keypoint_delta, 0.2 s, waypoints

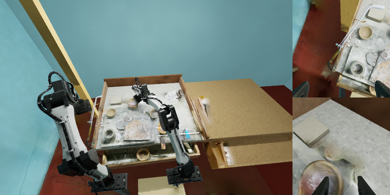R -104 772 728, -55 60 58, 70 -5 71, 43. L -378 531 391, -22 88 42, 90 0 44, 93. Camera 878, -1 73 68, 100 1 0

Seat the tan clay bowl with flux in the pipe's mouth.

R497524492510498515510499503 L500500500505500501496500497
